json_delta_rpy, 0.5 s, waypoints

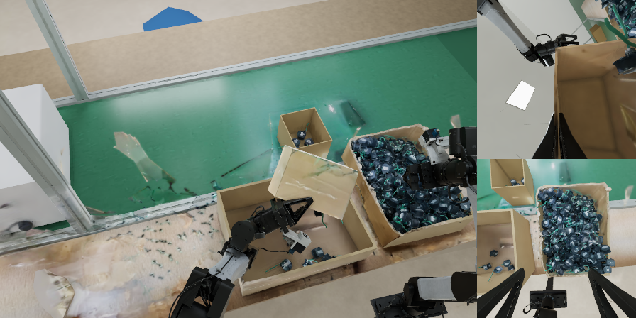R 274 -359 314, 48 -2 -88, -3 -100 0, 95. L 250 -18 338, 13 -92 36, 72 -16 -68, 6. Camera -154 251 1205, 54 -12 -83, -21 -98 0

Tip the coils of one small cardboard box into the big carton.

{"right": {"position": {"x": -0.1, "y": 0.1, "z": 0.1}}, "left": {"position": {"x": 7.9, "y": -2.9, "z": -16.9}, "rotation": {"roll": 0.8, "pitch": -0.7, "yaw": 3.3}, "grip": 0.00}}
